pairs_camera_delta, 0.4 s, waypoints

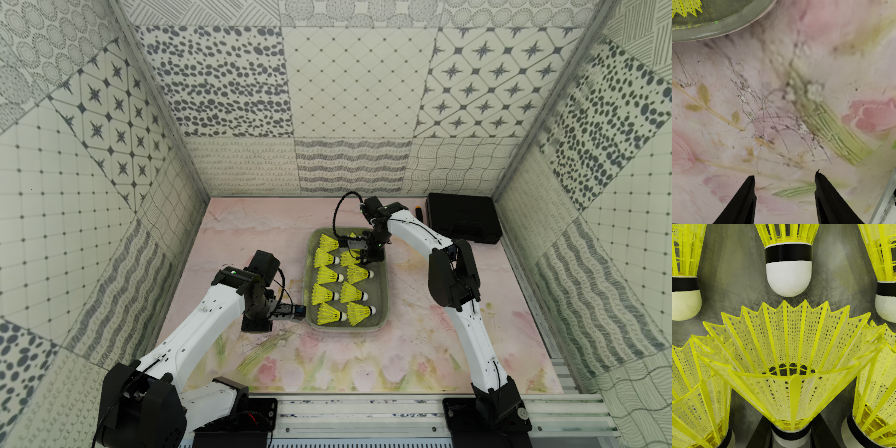R 93 119 1007, -29 61 73, -1 -77 64, 24. L -187 253 789, 0 55 84, -1 84 -55, 41. Camera 878, 0 -63 -77

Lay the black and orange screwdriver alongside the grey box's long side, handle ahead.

R: position x=+1 y=+0 z=+0 rotation rx=+0.5 ry=+0.0 rz=+0.0 grip=+11 | L: position x=+0 y=+0 z=+0 rotation rx=+0.0 ry=+0.0 rz=-0.1 grip=+1
